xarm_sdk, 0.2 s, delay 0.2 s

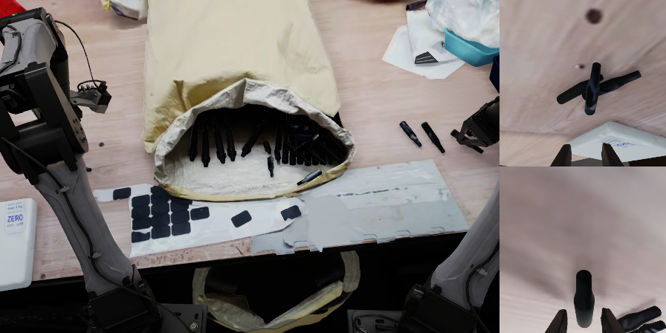R 410 -414 23, 23 22 -95, -65 76 2, 29. L 358 467 95, -24 31 -92, -71 -70 -5, 27. Camera -119 -2 717, 54 8 -84, 4 -100 -6
right.set_servo_cartesian([409.6, -414.4, 22.7, 178.9, 18.7, -139.8])
right.set_gripper_position(271)
left.set_servo_cartesian([358.4, 467.0, 94.7, -176.6, 22.8, -44.3])
left.set_gripper_position(251)

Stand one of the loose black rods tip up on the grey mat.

right.set_servo_cartesian([412.0, -411.3, 15.0, 179.9, 18.5, -138.8])
right.set_gripper_position(273)
left.set_servo_cartesian([358.4, 467.0, 94.7, -176.7, 22.9, -44.4])
left.set_gripper_position(250)
